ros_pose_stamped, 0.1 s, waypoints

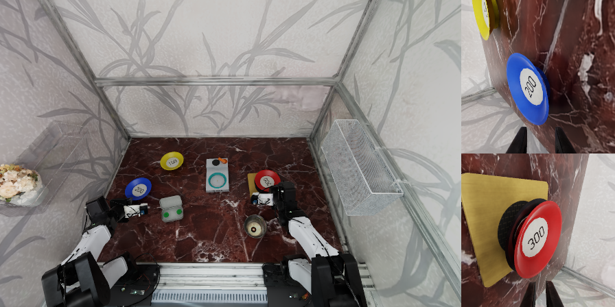R 327 -271 103, 80 8 -60, 60 8 80, 12. L 275 384 72, 76 0 -65, -65 -1 -76, 25. Camera -107 -85 905, 63 1 -78, 1 -100 -1
right_pose: {position: {x: 0.3269, y: -0.2707, z: 0.1027}, orientation: {x: 0.595, y: 0.668, z: 0.327, w: 0.304}}
right_gripper: {position: 0.0123}
left_pose: {position: {x: 0.2748, y: 0.3841, z: 0.0720}, orientation: {x: -0.647, y: 0.640, z: -0.296, w: 0.292}}
left_gripper: {position: 0.0252}

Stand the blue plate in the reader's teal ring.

right_pose: {position: {x: 0.3009, y: -0.2986, z: 0.1134}, orientation: {x: 0.665, y: 0.684, z: 0.211, w: 0.211}}
right_gripper: {position: 0.0116}
left_pose: {position: {x: 0.2749, y: 0.3848, z: 0.0723}, orientation: {x: -0.647, y: 0.639, z: -0.295, w: 0.293}}
left_gripper: {position: 0.0255}
